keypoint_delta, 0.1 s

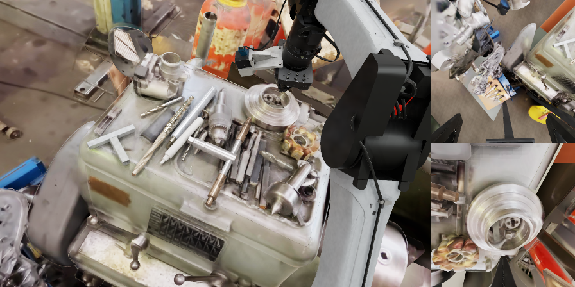R 229 437 486, 11 98 17, 6 -18 98, 0. L -328 254 110, -11 89 45, 96 -2 29, 94. Camera 558, 14 80 58, 98 -18 0

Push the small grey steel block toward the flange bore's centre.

R502526507491501475491506476 L500500500505500501496500499
